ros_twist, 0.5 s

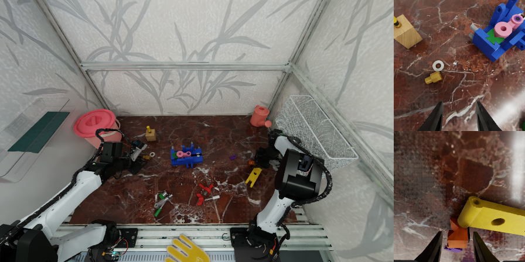R 337 -389 36, 8 20 -98, -93 37 0, 39. L 308 211 126, 55 -38 -75, -57 -82 0, 36. Camera -53 -57 797, 64 0 -77, 0 -100 0

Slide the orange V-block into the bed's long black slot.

right_twist: {linear: {x: 0.000, y: 0.000, z: 0.006}, angular: {x: 0.00, y: 0.00, z: 0.00}}
right_gripper: {position: 0.013}
left_twist: {linear: {x: 0.000, y: 0.000, z: 0.000}, angular: {x: 0.00, y: 0.00, z: 0.00}}
left_gripper: {position: 0.037}
